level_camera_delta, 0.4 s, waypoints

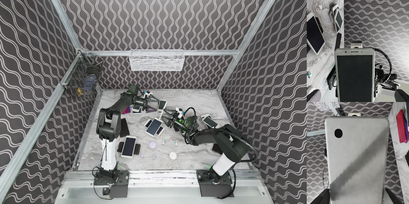R 68 692 450, -81 -7 58, -17 98 -12, 65. L 21 686 513, 98 17 -14, 18 -98 10, 89. Camera 900, 0 78 62, 100 0 0

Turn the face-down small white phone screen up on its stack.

R500500500500500500459 L526513493498499502501
